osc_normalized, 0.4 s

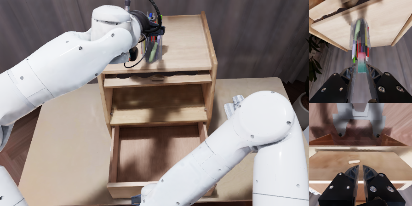R 248 15 139, 38 1 -93, -3 100 -1, 8. L 620 35 536, 84 -22 -50, 25 97 -1, 20. Camera 9 -3 983, 58 2 -81, 0 -100 -3

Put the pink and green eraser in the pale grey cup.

[0.000, 0.000, 0.000, 0.000, 0.000, 0.000, 0.82, 0.019, -0.008, 0.006, 0.016, -0.010, -0.014, 1.00]
